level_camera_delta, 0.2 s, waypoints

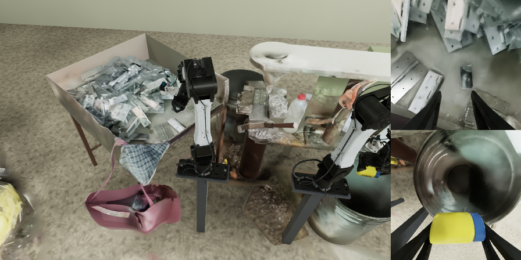R 715 912 641, 2 99 14, 97 2 -25, 77. L -79 855 977, -29 94 20, 37 -9 92, 55. Camera 909, 0 72 69, 100 0 0

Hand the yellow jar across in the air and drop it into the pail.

R502499501500500499459 L499499512499495499499
